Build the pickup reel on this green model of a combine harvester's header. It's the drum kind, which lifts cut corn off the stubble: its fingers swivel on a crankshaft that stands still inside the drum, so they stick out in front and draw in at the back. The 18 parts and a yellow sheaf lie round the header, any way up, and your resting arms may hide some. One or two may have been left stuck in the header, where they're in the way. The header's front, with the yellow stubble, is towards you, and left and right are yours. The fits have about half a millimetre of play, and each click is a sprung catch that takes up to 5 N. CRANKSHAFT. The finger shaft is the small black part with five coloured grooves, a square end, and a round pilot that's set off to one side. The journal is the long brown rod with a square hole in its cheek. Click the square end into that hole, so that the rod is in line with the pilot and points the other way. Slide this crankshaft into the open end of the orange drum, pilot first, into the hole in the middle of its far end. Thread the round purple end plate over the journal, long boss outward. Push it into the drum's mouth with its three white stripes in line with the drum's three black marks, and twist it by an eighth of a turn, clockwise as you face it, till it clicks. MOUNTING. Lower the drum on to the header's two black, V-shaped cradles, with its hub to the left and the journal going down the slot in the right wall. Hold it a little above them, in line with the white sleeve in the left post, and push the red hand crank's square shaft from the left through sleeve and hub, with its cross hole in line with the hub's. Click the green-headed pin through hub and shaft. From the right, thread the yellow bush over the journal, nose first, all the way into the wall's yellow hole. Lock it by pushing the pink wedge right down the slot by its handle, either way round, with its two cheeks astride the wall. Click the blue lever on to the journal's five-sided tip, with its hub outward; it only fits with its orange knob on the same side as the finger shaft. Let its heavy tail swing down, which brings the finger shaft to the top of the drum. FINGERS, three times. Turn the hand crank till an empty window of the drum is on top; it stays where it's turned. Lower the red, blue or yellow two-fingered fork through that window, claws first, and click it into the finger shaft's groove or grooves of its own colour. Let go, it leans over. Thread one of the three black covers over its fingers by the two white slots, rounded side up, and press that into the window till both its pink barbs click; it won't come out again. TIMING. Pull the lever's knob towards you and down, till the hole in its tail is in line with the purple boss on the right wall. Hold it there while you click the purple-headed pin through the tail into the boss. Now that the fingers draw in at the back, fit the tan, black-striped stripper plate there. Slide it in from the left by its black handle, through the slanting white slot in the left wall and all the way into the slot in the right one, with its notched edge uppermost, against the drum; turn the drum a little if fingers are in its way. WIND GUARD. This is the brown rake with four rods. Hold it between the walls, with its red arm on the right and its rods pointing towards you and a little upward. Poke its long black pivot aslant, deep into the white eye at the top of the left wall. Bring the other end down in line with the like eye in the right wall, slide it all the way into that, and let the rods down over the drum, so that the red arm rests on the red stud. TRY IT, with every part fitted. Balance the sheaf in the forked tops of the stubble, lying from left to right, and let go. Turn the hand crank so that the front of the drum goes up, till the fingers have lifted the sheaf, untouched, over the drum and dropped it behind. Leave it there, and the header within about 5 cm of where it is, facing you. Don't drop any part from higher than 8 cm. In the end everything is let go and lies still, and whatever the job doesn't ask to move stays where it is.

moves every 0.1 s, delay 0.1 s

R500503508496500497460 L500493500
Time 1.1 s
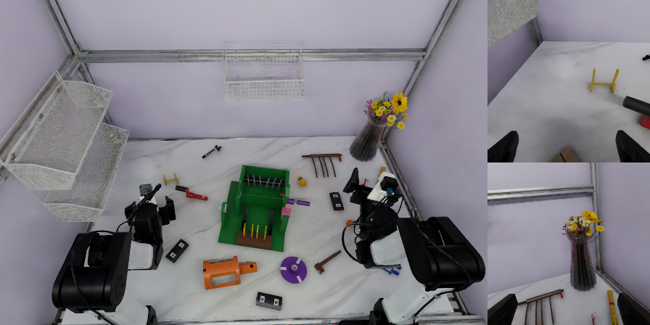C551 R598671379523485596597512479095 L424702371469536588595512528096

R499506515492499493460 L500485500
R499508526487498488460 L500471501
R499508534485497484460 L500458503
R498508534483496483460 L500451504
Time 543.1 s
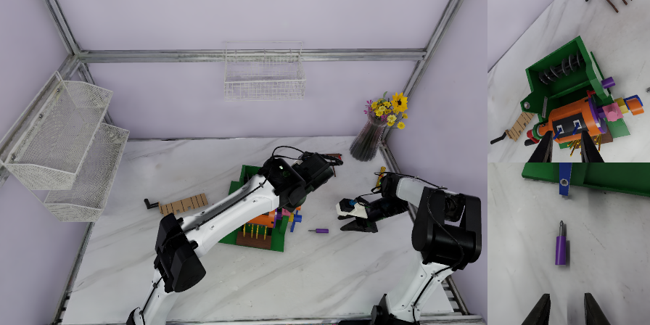C551 R578712355435576502499496600031 L527669358495577564580541456028

R490504491494501506500 L527493495520486474500
R492503493495501505500 L519490495518488477500
R495501494496501503500 L520491491518488475500
R497500496497501502500 L519490490518487473500
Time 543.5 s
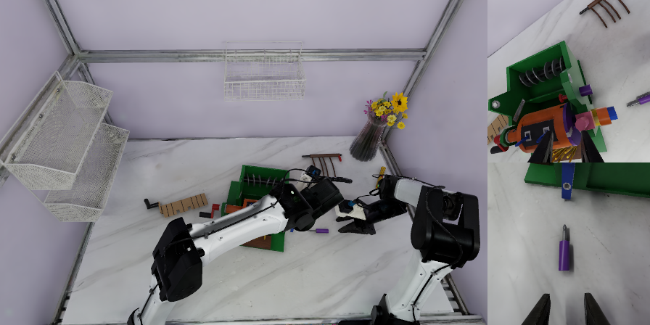C551 R576714353432573500500500600031 L534677354501570571588534466028

R498499497 L513487492516488475500
R499500497 L511486491515489475500
R500500498 L508484493515489476500
L504484492514489477500
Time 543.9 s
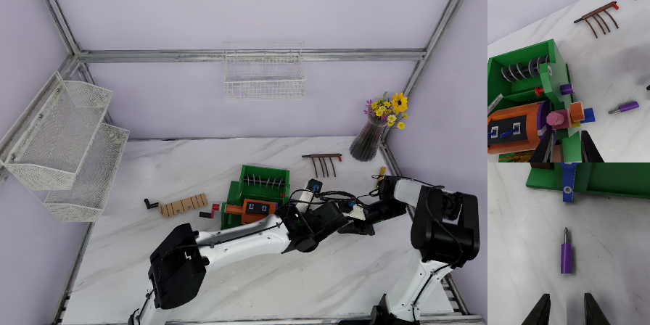C551 R576713353431573500501501600031 L538682349506564577594522474028

L505482494512491480500
L503482497511492481500
L500482500510492483500
L498483500510493485500
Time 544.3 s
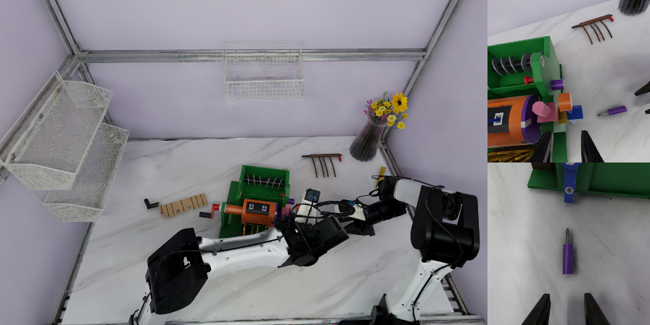C551 R576713352431572499501502600031 L541685347509559580597514478028

L499482500509493486500
L499481503508494488500
L498480506507495490500
L497482509507495492500
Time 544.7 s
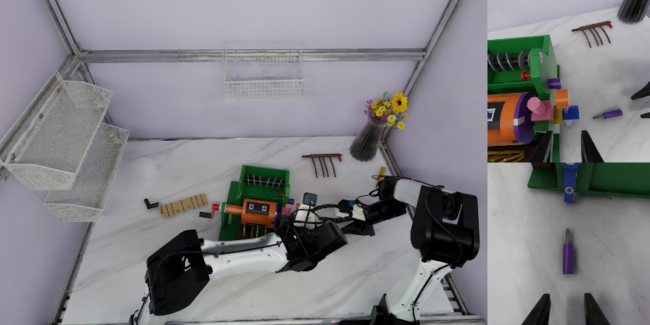C551 R576713352431572499501502600031 L542686346512556582598507481028

L495484508506496493500
L494485506506496495500
L493486505505496496500
L493485505505496496500
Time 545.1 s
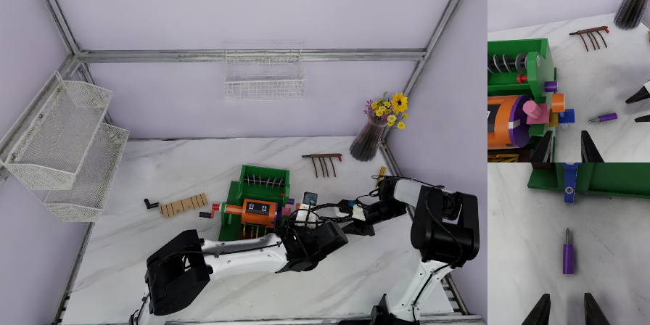C551 R576713352431572499501502600031 L543685347513555582598505481028

L493485505505496496500
L493485505505496496500
L493485504504496496500
L495486503504497497500
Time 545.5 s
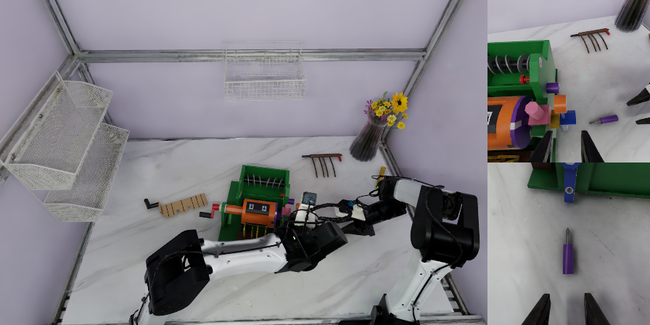C551 R576713352431572499501502600031 L542685347512553584598505483028

L497490502502498497500
L498496501
L499502500
L500504499
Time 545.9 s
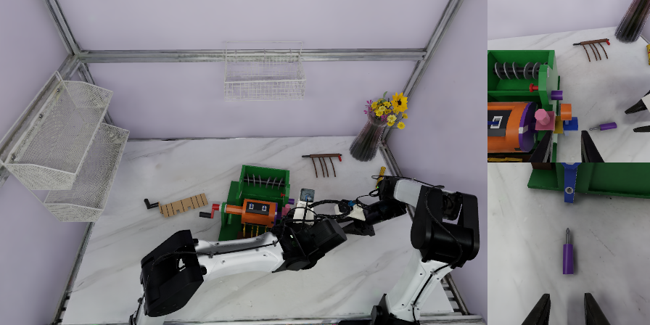C551 R576713352431572499501502600031 L541681348512550586599502485028

L500503499
L501503499
L501502499
L501502499
L501502499
L501502499
L501502499
L501502499
L501502499
L501502499
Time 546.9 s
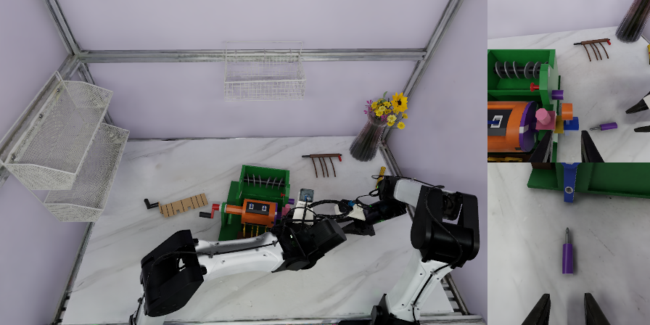C551 R576713352431573499501502600031 L541681348512551585599502485028

L501502499
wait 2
R493505501 L502505507
R486509501 L503508512
R486510501 L504509512
R485513499 L505511515
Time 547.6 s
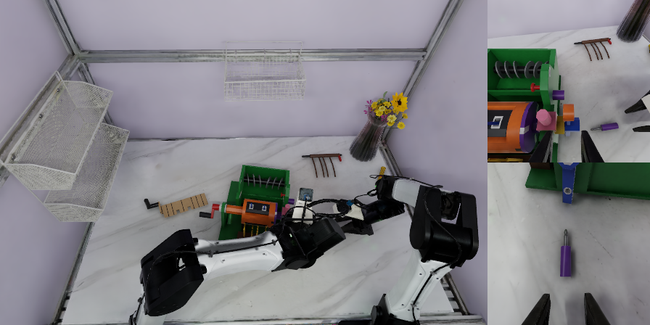C551 R574714353432573499500501600031 L540681349511551585599502486028

R488513499 L507511513
R489513499 L508509513
R490512499 L508507512
R490511500 L508506511
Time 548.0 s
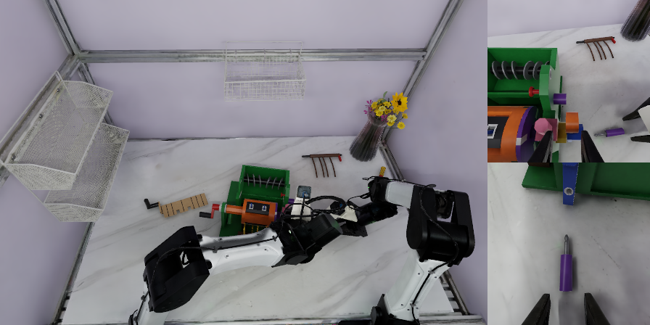C551 R571717353432573499500502600031 L540684353510552585599502486028

R491510499 L508504511
R492508499 L508503509
R492507498499501502500 L508503509
R491508498 L508504510
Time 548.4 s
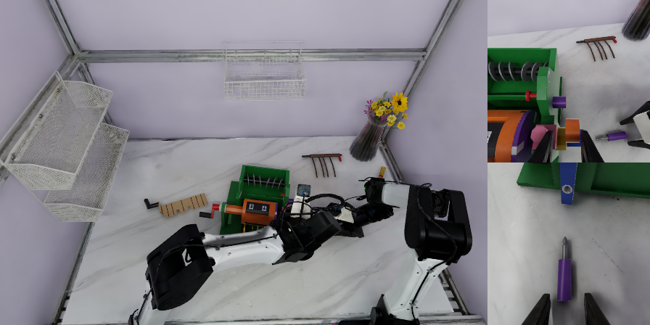C551 R569719354433574499500501600031 L541686355511552585599502486028

R492507497 L507504509
R493505497 L506503507
R495503497 L506502505
R495502497 L506501504
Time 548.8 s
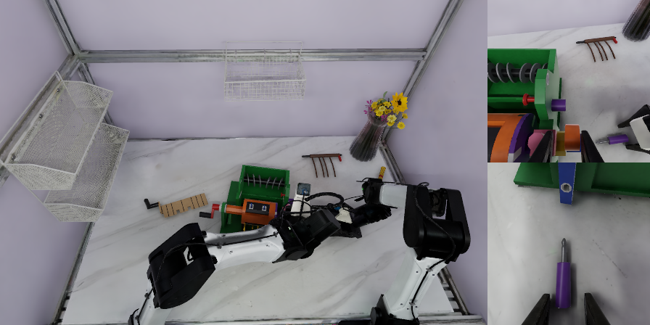C551 R568720354433574499500502600031 L541686356511552585599502486028

R495502497 L506501504
R495502497 L506501504
R496501497 L505501503
R497500499 L503501502
